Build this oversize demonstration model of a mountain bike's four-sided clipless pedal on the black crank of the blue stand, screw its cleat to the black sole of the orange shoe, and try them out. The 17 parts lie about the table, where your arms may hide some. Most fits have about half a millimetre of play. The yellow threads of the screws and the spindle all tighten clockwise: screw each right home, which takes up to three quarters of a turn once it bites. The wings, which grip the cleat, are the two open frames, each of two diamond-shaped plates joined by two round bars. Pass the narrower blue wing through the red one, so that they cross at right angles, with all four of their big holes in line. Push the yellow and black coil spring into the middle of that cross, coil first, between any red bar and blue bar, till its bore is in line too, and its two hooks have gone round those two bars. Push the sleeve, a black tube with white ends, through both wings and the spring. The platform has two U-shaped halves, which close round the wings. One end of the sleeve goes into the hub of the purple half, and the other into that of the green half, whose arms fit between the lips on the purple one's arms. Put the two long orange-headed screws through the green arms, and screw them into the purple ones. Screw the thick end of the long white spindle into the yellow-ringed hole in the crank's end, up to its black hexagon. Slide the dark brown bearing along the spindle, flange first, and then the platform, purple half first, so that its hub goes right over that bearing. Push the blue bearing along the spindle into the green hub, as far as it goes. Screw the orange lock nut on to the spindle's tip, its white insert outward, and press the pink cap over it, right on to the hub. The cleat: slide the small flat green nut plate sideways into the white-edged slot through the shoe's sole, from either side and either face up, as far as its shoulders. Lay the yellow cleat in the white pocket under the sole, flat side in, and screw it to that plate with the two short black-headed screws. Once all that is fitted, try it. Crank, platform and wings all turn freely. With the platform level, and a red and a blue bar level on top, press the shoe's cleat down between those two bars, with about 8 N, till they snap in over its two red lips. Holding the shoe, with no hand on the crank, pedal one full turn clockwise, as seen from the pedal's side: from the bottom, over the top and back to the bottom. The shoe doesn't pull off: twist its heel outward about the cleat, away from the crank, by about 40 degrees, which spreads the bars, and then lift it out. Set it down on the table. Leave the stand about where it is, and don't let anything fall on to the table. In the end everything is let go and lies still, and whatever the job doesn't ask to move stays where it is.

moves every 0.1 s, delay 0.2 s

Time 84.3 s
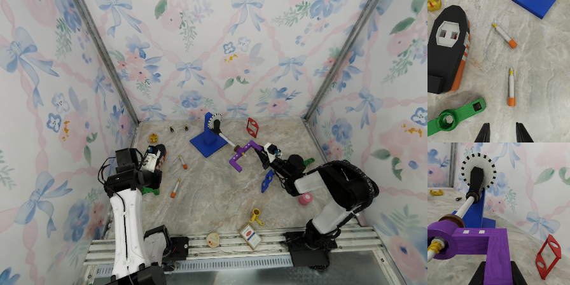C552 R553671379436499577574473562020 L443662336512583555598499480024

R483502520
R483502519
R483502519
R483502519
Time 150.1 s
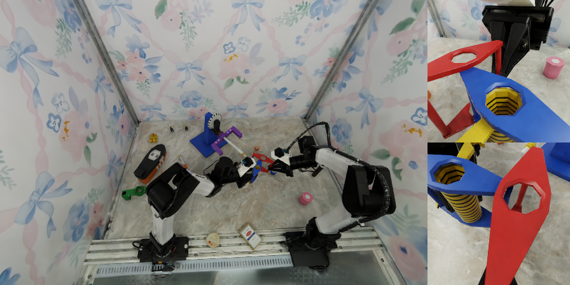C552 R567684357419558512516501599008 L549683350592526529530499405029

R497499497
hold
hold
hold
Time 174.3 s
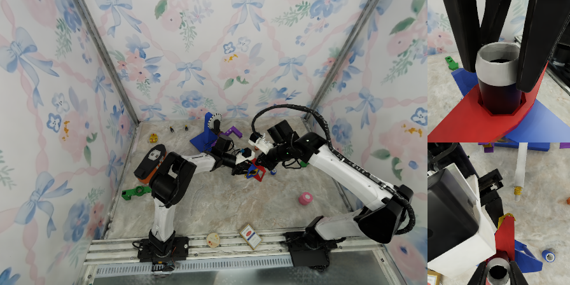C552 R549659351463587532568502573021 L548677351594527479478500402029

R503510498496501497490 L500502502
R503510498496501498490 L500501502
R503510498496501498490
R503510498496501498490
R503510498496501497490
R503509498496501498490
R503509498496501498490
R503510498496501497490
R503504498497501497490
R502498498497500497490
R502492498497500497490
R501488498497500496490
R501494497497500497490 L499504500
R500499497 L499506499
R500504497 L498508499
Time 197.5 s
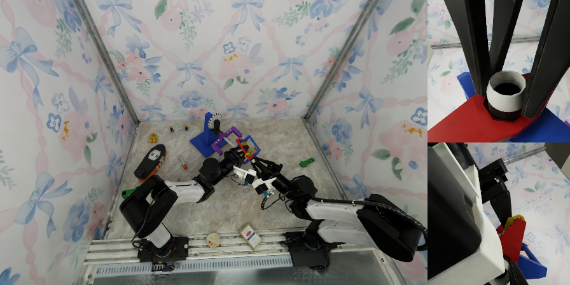C552 R540648346426474562539408508021 L535647358577486562507599513037

L499504502
L500504502
L491505497
L482507491
L483506491
R502494502 L481501490
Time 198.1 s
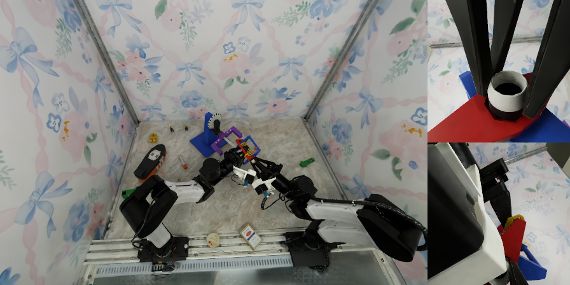C552 R540649346425476562537408510022 L534648358577487562507599512036

R506490505502504503490 L481496491
R506490505502504504490 L479497491
R506489505502504504490 L482496496503498500500
R503486501504502504490 L482499502502496501500
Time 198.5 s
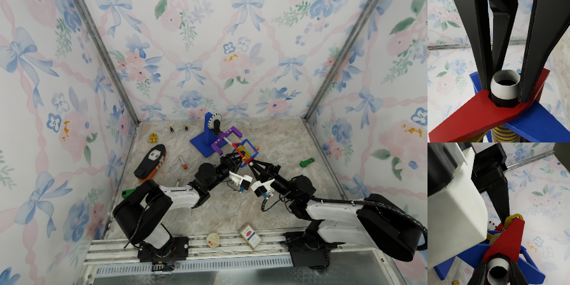C552 R539651346423480560535407513022 L531650353579488560506599511036

R501482496505499505490 L480508508499493503500
R500482496506498504490 L479512509498492504500
R500483495506498504490 L479513510497492504500
R499483495506498504490 L478514513497490504500
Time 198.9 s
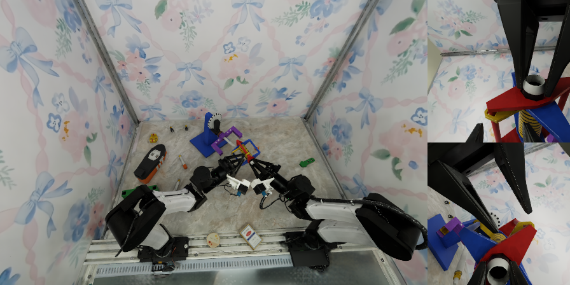C552 R540653348426482564535407513022 L530646347582483555510598515036

R499484495505498503490 L477515515496489504500
R498488495504498502490 L478514517496489504500
R498494496502498501490 L480514519496488504500
R497500498 L482515520496488505500
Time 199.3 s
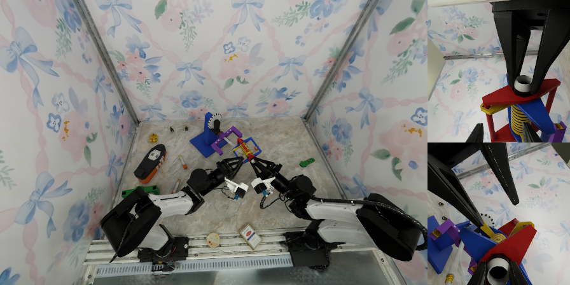C552 R541649347427477564538408510022 L528646344583482553511598516036

R498504499 L483516522496488505500
R498504500 L483516522496488505500
R499504500 L483516522496488505500
R499504501 L483516522496488505500
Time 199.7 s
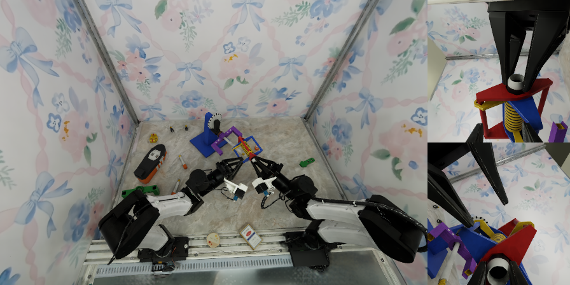C552 R541647347427474563539408508022 L528645344583482552511598516036

R499504501 L485515520496489504500
R499504501 L489511515496491503500
R499504501 L493507510497494502500
R499504501 L496504505498497501500
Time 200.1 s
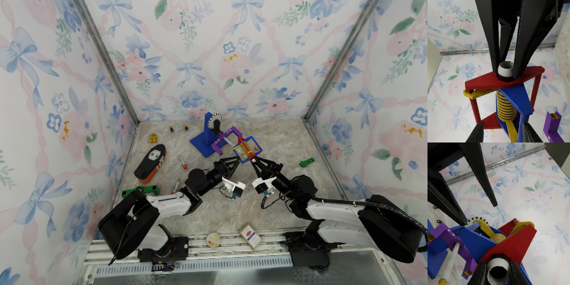C552 R541647347426475563539408508022 L525648347580485557508599515036

R499503501 L498501503
R500503500
hold
hold
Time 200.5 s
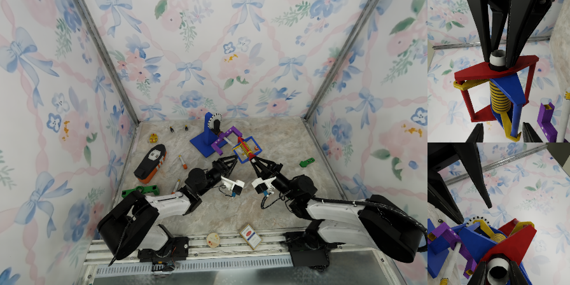C552 R541648347426475563538408509022 L523650349578488561505599513036

hold
hold
L501499499
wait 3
R505506502504499494490 L494501504496497505488
R510513503507499488490 L488504508492494510488
R516520503510498483490 L481505508489492515494
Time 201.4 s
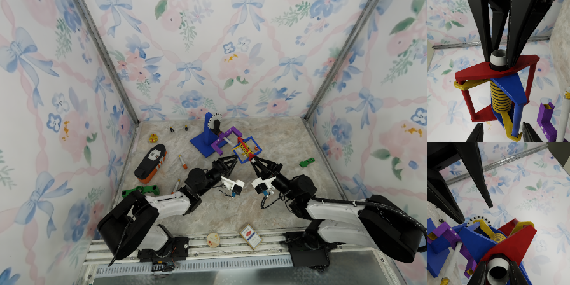C552 R540648347426476563538408509022 L523650349578488561505599512033

R517526500511497479490 L477508508487491518500
R517531495511494477490 L474517504484491521500
R516533492511492476490 L471525501481491523500
R518537488511491475490 L475525505480491524500
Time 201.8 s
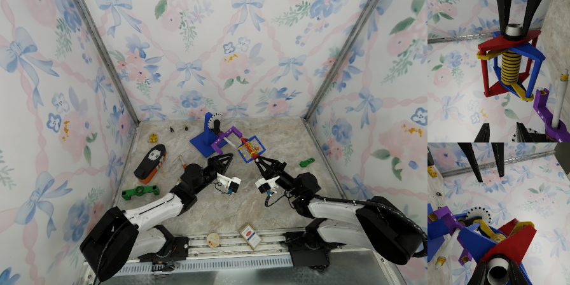C552 R547652350424480561525403500022 L517647350574499567496600505025

R519541484510489475490 L480521510480491524500
R511532484506490482490 L488518509485494519500
R509531481503489485490 L498516518486495518500
R509532480501489486490 L506515527486495518500
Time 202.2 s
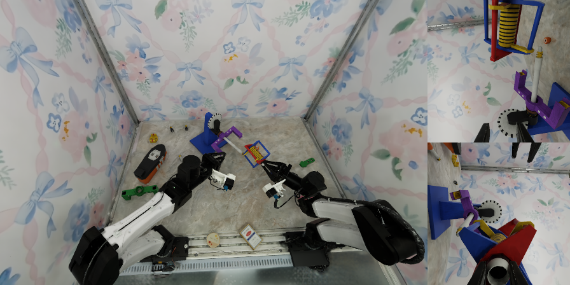C552 R555661350418491557503401490022 L510647351567522571480597489025

R513534481500490487490 L510507532488495516500
R511532482498491490490 L510504534490495515500
R506530481497490492490 L509504534490496514500
R504530483495490494490 L510507536490496514500
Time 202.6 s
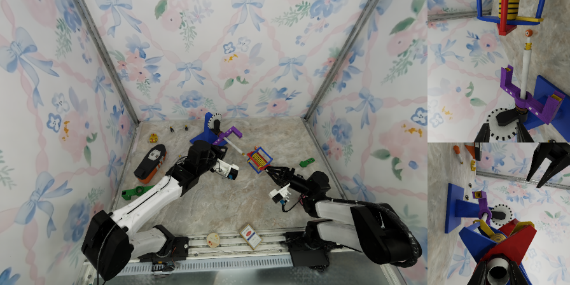C552 R560668347414500551492401486022 L512649360559540570467591475025

R498524491495492496490 L511513536489496515500
R493517497496494498490 L510518534489497515500
R490510502497496499490 L509519531490497514500
R491502503 L504517521492498511500
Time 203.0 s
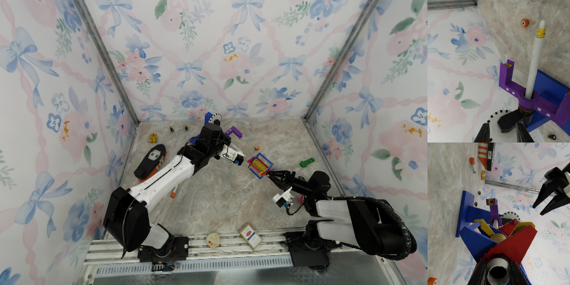C552 R561674345411506545487402488021 L517649373551552568459585465025

R495497504 L502517514494499509500
R499497503 L503516512496500507500
R500499502 L505514513497500506500
R500499502 L505514513497500505500
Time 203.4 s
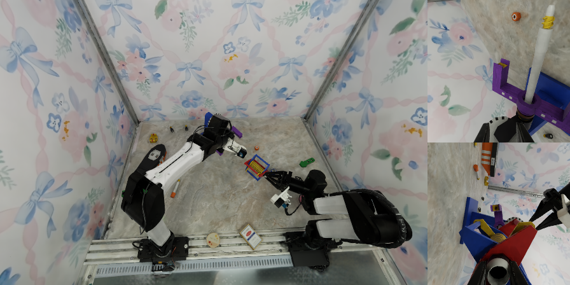C552 R559676345410507542487401489021 L519653381544561565454578458025

R500499502 L504511511498500505500
L503509510498500504500
L503507509499500504500
L503508508499500504500
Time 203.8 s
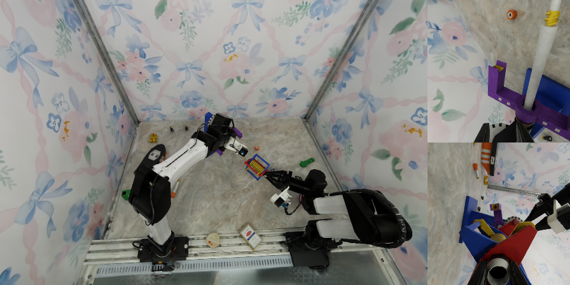C552 R559676345410507543487401489021 L520657384542564564452576456025

L503509508499500504500
L503508507498500504500
L502507506499500503500
L501505504
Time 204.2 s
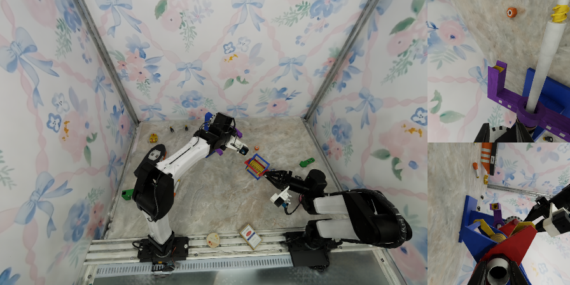C552 R559676345410507543487402488021 L521658386541565564451575455025

L500504502
L500504502
L500504502
L501504502
L500503501
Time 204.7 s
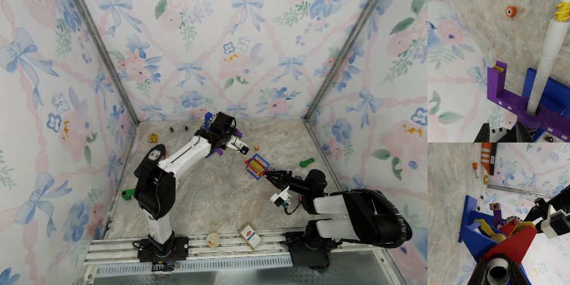C552 R559676345410507543487402488021 L521659387540566564450574455025

hold
hold
hold
hold
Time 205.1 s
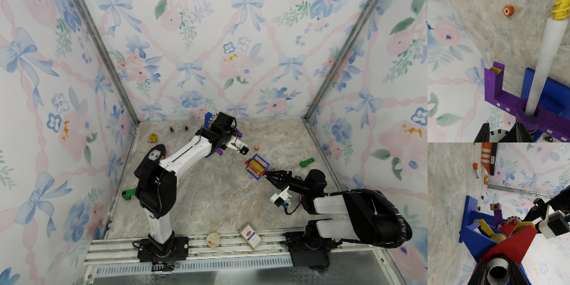C552 R559676345410507543487402489021 L521660387539567563449573455025

R500500503500499499490
R501500506500498499490
R501500505
R500502504499496499490
R500504503498495499490
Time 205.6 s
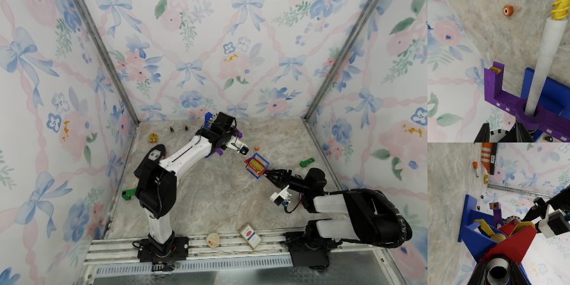C552 R559675347410507543486402488021 L521660387539567563449573455025

R500503503498496500490
R501503504498496500490
R501504503498496500490
R502503503499496500490
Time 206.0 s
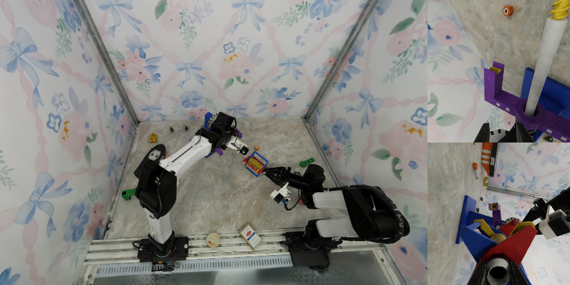C552 R558675349409508540486402487021 L521660387539567563449573455025

R502503501
R502503498
R501503497
R501503498
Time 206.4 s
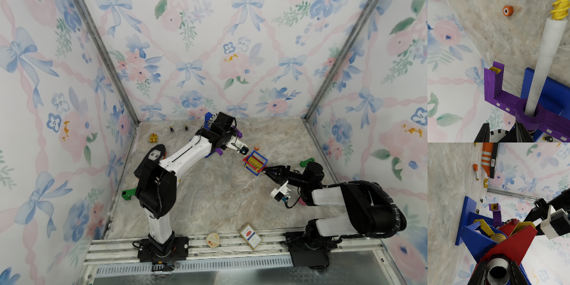C552 R558675350408508538486402487021 L521660387539567563449573455025

R501502499
R501502499
hold
hold
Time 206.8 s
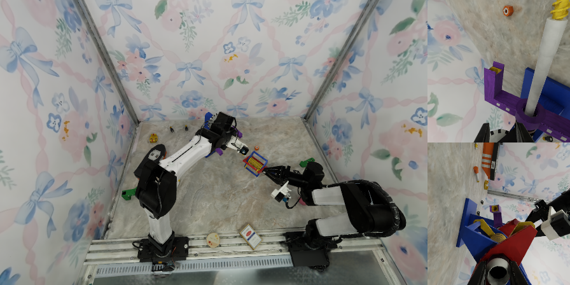C552 R558676350407508536486402488021 L521660387539567563449573455025

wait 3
R501500501500501500490
R502500502499502499490
R502501502
R501500502
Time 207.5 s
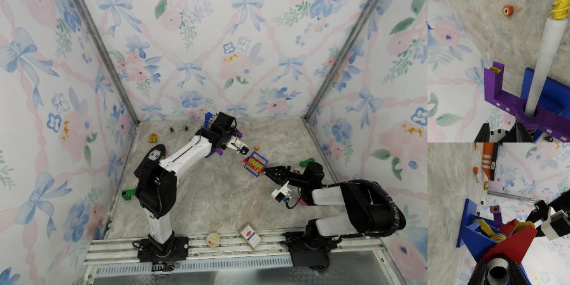C552 R559676350407508536486402488021 L521660387539567563449573455025

R501497502
R501496502
R501496503
R501496503
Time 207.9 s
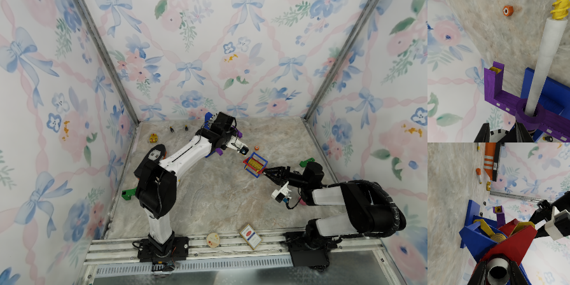C552 R559677349407510536486401490021 L521660387539567563449573455025

R501498502
hold
hold
hold
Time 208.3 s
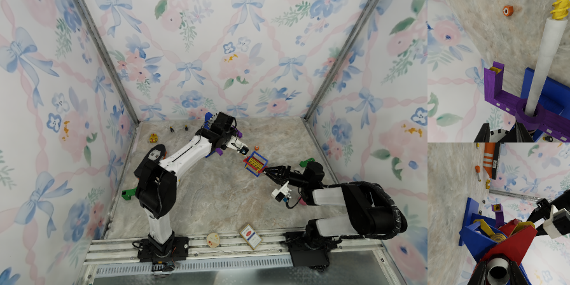C552 R559676350408510537485402489021 L521660387539567563449573455025

hold
R498500501
R496500502
R495500503500499501490
R495500504
R494500504
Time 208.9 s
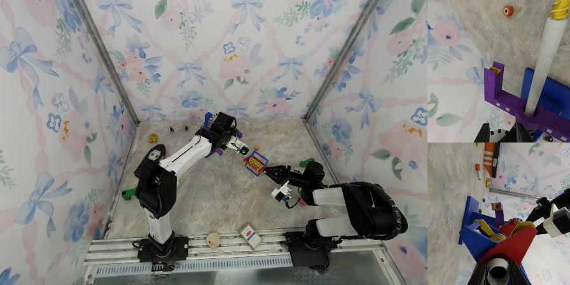C552 R559676350408510538485402489021 L521660387539567563449573455025

R493499504
R493498505
R493499505
R493498506
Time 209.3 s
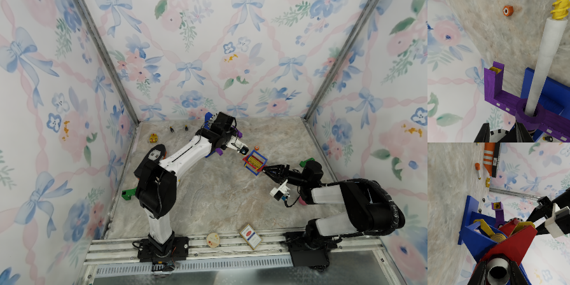C552 R558676352408509538485402489021 L521660387539567563449573455025

R493498508
R493498510
R493498511
R495498511
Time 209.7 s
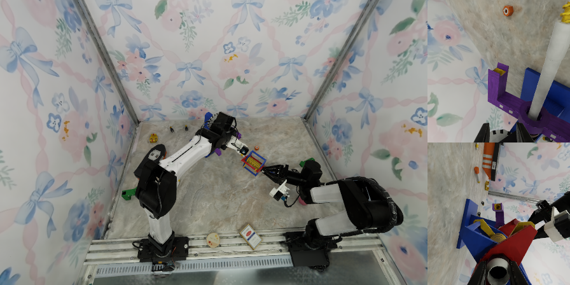C552 R557676351407509535486402488021 L521660387539567563449573455025

R497498511
R498498510500503500490
R499498510501503500490
R499498511501504500490
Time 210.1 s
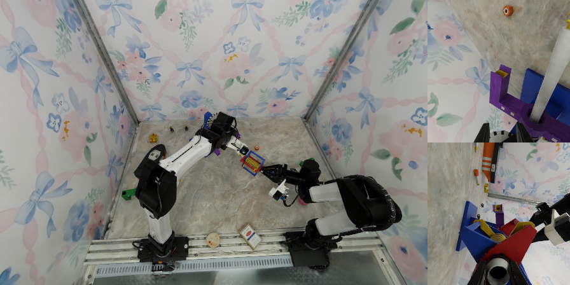C552 R556676351406509534486402488021 L521660387539567563449573455025

R499498511501504500490
R499498510501504500490
R499498510500503500490
R499498510500503500490
R499498510500503500490
R499498510500504500490
R499498510501504500490
R499498510501504500490
R500498508500504500490
R502497506500505500490
R502497505500505500490
R503497503500505499490
R504498500500505499490
R503499499500505499490
R501503498500503499490
R500507497
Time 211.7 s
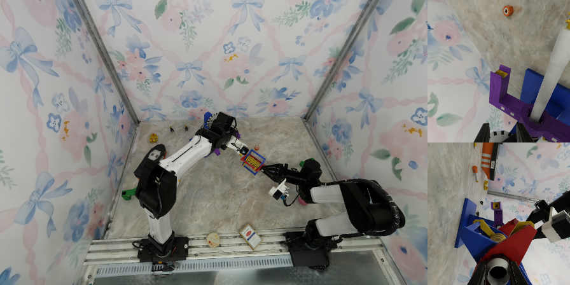C552 R556674352407509537486402487021 L521660387539567563449573455025

R499508496
R499508495
R499508495497500500490
R499506496
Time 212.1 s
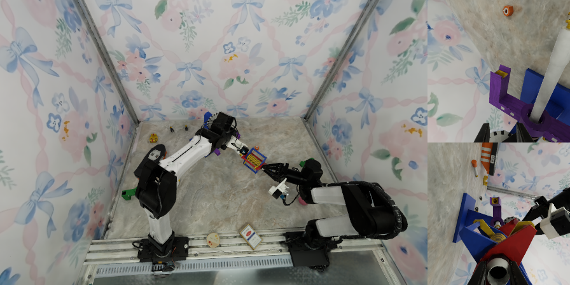C552 R557674353408509539485402486021 L521660387539567563449573455025

R499503498
hold
hold
hold
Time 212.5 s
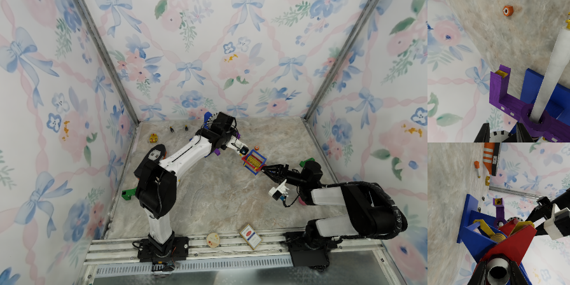C552 R557675352409510540484402488021 L521660387539567563449573455025

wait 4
R498499498498499503490
R496499496497499505490
R494499495496499506490
R494497495496499507490
R494494496496500508490
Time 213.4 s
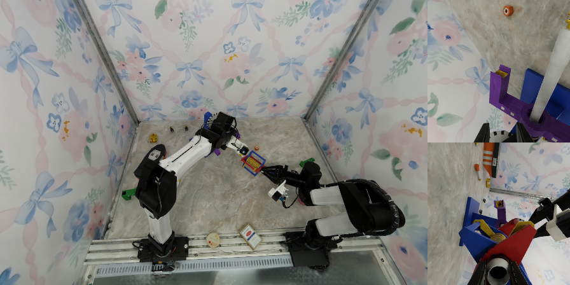C552 R556677351408509538486401492021 L521660387539567563449573455025

R496494498497501506490
R498493500499501504490
R500492502501501503490
R501494502
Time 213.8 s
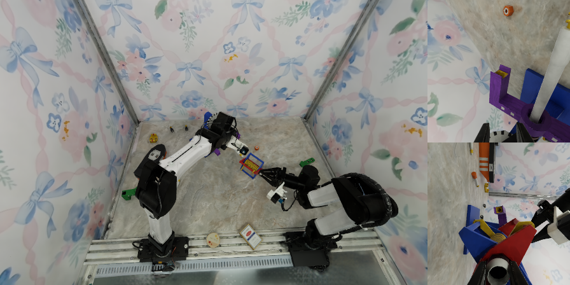C552 R554677349407507537492400498021 L521660387539567563449573455025

R501496502
R501498501
hold
hold
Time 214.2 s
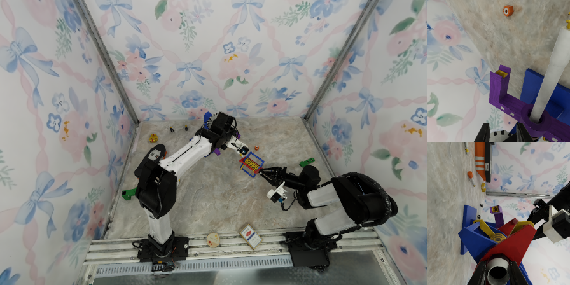C552 R554676349407505537494400497021 L521660387539567563449573455025

hold
hold
hold
R501500501500501500490
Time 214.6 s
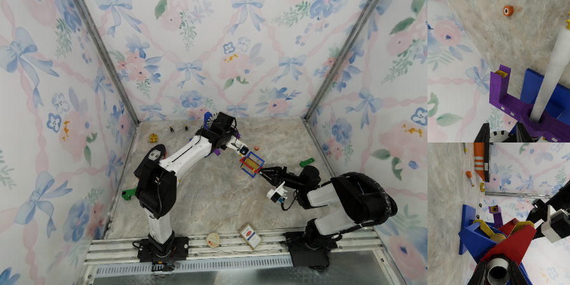C552 R554675349407504537494400497021 L521660387539567563449573455025

R501499502
R501499502
R501499501
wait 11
R499499502
R498499503
R497500505
R496499506
R495499507
R495501507
R494503506499500500490
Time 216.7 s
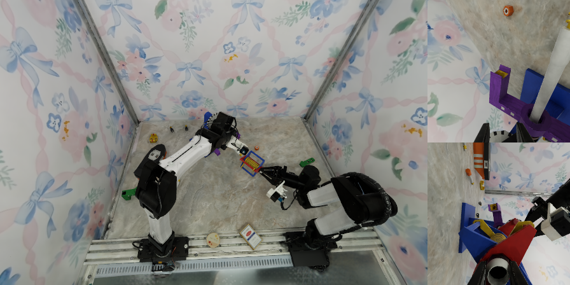C552 R554675350408504539494400496021 L521660387539567563449573455025

R494502506
R494501506
R495500507
R496501506
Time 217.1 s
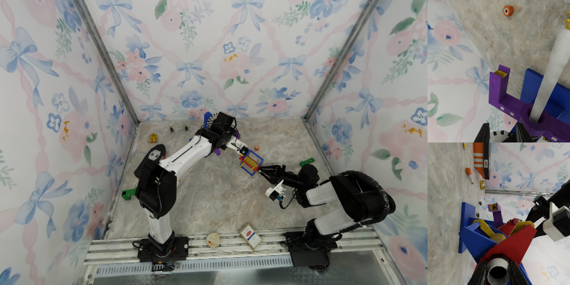C552 R553675351408504539494400497021 L521660387539567563449573455025

R497501505
R497501503
R497501503
R497501503
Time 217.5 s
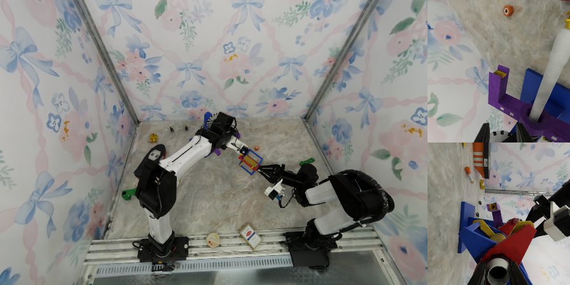C552 R553675352408504539494400497021 L521660387539567563449573455025

R497501503
R497501503
R497501503
R497501503
R498501503
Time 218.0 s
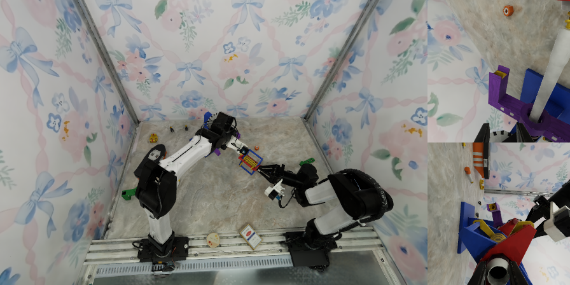C552 R553675352408504539494400496021 L521660387539567563449573455025

R498500503
R498500503
R498501503
R497501503500501500490
R497501503500502500490
R496502503501503500490
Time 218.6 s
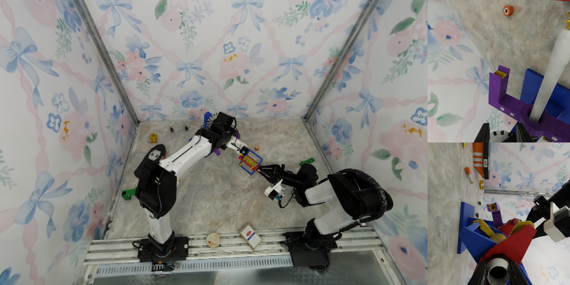C552 R552675352408504539494400496021 L521660387539567563449573455025

R497502503501504501490
R498503503501505501490
R500503503501506501490
R501503503501507501490
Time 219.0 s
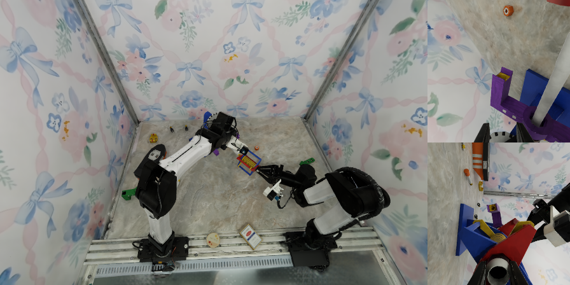C552 R551675351407503538495400495021 L521660387539567563449573455025

R501503503501507501490
R501503503500506501490
R501502503500506500490
R501503502500505500490
